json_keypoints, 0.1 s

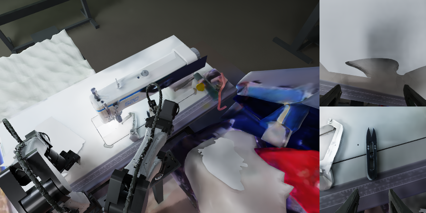R 142 -247 55, 48 -14 -87, -27 -96 0, 46. L 195 152 24, -14 -5 -99, 38 -92 -1, 93. Camera -210 -33 862, 45 -30 -84, -58 -81 -2
{"right": {"points": [84.0, -230.4, 158.9, 150.7, -215.4, 54.9, 132.8, -278.8, 55.2]}, "left": {"points": [211.2, 157.5, 142.4, 216.4, 99.2, 23.4, 173.2, 203.8, 24.1]}}

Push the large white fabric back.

{"right": {"points": [86.1, -230.6, 157.7, 155.7, -215.5, 55.9, 139.8, -278.2, 56.2]}, "left": {"points": [207.3, 156.2, 134.1, 209.6, 96.1, 15.9, 164.7, 200.1, 16.4]}}
